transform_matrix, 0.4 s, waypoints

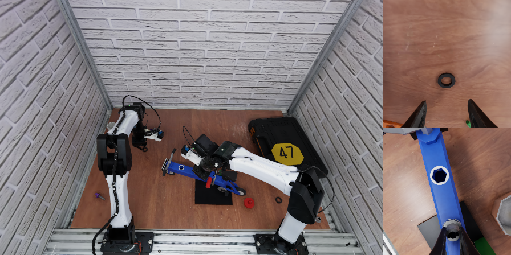R 256 30 133, 20 33 -92, 85 -53 -1, 16. L 438 315 55, -1 0 -100, -100 -9 1, 50. Camera -115 66 891, 63 -1 -78, 1 -100 2
right matrix: 0.493 0.848 0.196 0.256 0.779 -0.530 0.334 0.030 0.387 -0.012 -0.922 0.133; gripper: 0.016
left matrix: 0.086 -0.996 -0.006 0.438 -0.996 -0.086 0.005 0.315 -0.005 0.005 -1.000 0.055; gripper: 0.050

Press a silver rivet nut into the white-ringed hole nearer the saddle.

right matrix: 0.496 0.847 0.189 0.253 0.778 -0.530 0.336 0.027 0.385 -0.019 -0.923 0.138; gripper: 0.028
left matrix: 0.086 -0.996 -0.006 0.438 -0.996 -0.086 0.006 0.315 -0.006 0.006 -1.000 0.055
